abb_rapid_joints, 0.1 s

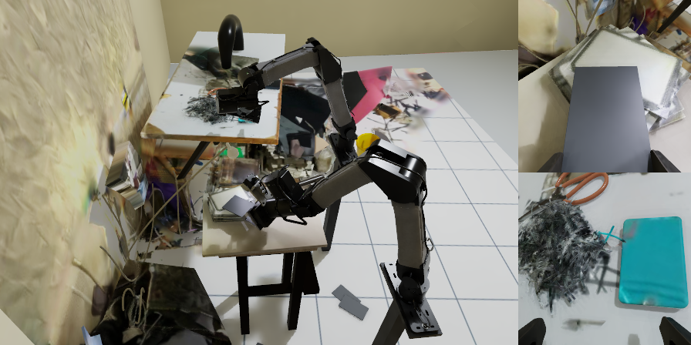R joints 11 113 98 -70 49 108, 406 -359 171, 18 -72 -66, -95 3 -30, 92. L joints -36 108 55 16 4 1, 385 16 57, 59 -51 -63, -65 -76 1, 67. Camera 440 771 882, -7 -75 -66, -100 10 0
T_ROB_R: MoveAbsJ [10.7,112.8,97.7,-69.9,49.0,107.8], vmax, fine, tool0;
T_ROB_R: g_MoveTo 92.0;
T_ROB_L: MoveAbsJ [-36.5,108.5,54.6,15.6,4.0,1.5], vmax, fine, tool0;
T_ROB_L: g_MoveTo 66.9;

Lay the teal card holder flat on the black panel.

T_ROB_R: MoveAbsJ [10.5,114.4,95.4,-77.9,52.0,107.1], vmax, fine, tool0;
T_ROB_R: g_MoveTo 91.7;
T_ROB_L: MoveAbsJ [-37.1,109.8,56.7,19.0,3.0,1.7], vmax, fine, tool0;
T_ROB_L: g_MoveTo 26.6;
